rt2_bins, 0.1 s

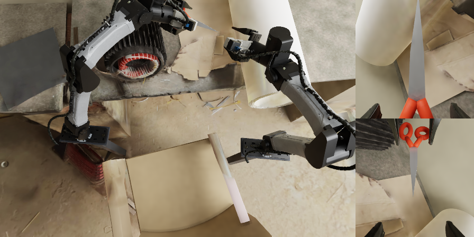R 347 -179 272, 63 71 -31, 64 -25 72, 66. L 427 -9 262, 41 -68 -61, -65 24 -72, 72. Camera -159 -24 947, 27 2 -96, 8 -100 0

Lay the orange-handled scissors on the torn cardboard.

0 129 129 128 127 128 129 71 128 128 128 128 129 128 170
